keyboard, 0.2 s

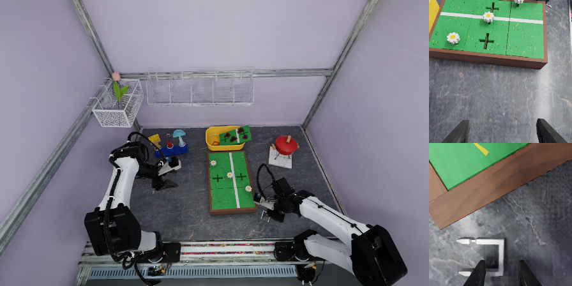R 255 861 282, -23 96 12, 43 -1 90, 29. L -175 678 365, 69 71 13, 18 0 -98, 64. Camera 877, -1 77 64, 100 1 0

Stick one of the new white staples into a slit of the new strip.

R> f1 x1
